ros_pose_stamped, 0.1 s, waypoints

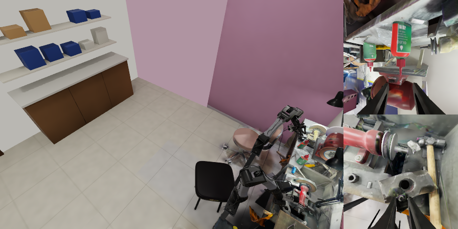R 283 -145 66, 60 9 -80, 20 -98 4, 24. L 284 594 148, 76 -45 -48, 53 84 5, 46. Camera -104 -964 1348, -44 58 -68, 80 60 0
right_pose: {position: {x: 0.2833, y: -0.1450, z: 0.0657}, orientation: {x: -0.943, y: -0.101, z: -0.318, w: 0.015}}
right_gripper: {position: 0.0236}
left_pose: {position: {x: 0.2839, y: 0.5937, z: 0.1481}, orientation: {x: 0.252, y: 0.823, z: -0.119, w: 0.496}}
left_gripper: {position: 0.0462}

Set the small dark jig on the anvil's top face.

right_pose: {position: {x: 0.2980, y: -0.1281, z: 0.0810}, orientation: {x: -0.932, y: -0.083, z: -0.353, w: 0.024}}
right_gripper: {position: 0.0127}
left_pose: {position: {x: 0.2842, y: 0.5930, z: 0.1478}, orientation: {x: 0.251, y: 0.824, z: -0.119, w: 0.495}}
left_gripper: {position: 0.0456}
